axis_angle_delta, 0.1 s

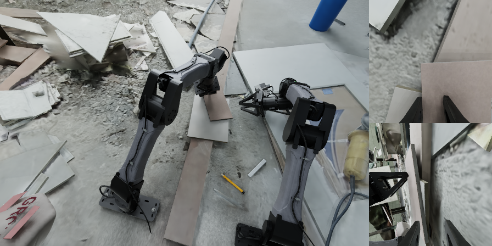R 505 -93 44, 6 91 -42, 5 -42 -91, 35. L 525 79 54, 37 4 -93, 41 -90 12, 29. Camera -128 -5 709, 57 16 -80, 27 -96 -1

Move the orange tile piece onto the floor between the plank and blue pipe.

right gripper: 3.4
left position: 0.1 -2.6 -0.7; rotation: -0.12 0.13 -0.98 8.1; gripper: 2.9
